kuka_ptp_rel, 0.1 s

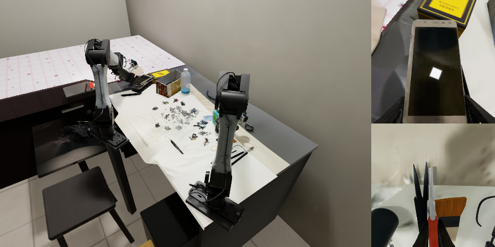R joints 24 112 72 -47 3 50, 330 -176 28, 7 -3 -100, -44 -90 0, 14. L joints 40 117 75 -13 23 29, 422 574 55, 66 3 -75, 6 -100 1, 80. Camera -391 -467 717, 62 47 -63, 60 -80 0

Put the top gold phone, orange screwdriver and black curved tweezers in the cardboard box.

R: PTP_REL {A1 -0.04, A2 -0.41, A3 0.33, A4 -0.72, A5 -0.10, A6 -0.04}
R: GRIP(0.0)
L: GRIP(38.1)
